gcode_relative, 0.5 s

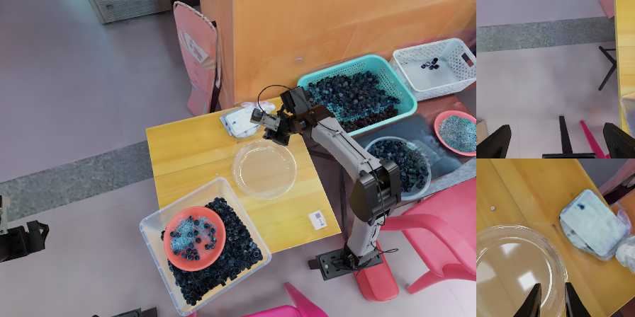R 458 -241 115, 34 44 -83, 86 -51 8, 25. L 275 445 272, 45 0 -89, -1 -100 0, 92. Camera 51 -28 966, 37 -10 -92, -26 -96 0

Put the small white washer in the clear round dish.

T1 G91 G1 X-14.4 Y67.3 Z-24.5 A-0.9 B1.1 C9.8 S26.0
